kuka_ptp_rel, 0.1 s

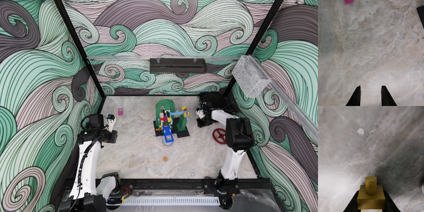R joints 4 115 75 -37 -3 -11, 415 -269 15, 25 7 -97, 26 -97 0, 30. L joints 11 58 59 -64 9 17, 233 324 190, 46 -7 -88, -14 -99 0, 30. Camera -126 57 887, 64 0 -76, 0 -100 0

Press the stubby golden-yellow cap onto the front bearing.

R: PTP_REL {A1 0.00, A2 -0.45, A3 0.57, A4 -0.96, A5 0.00, A6 -0.01}
R: GRIP(0.0)
L: GRIP(30.6)
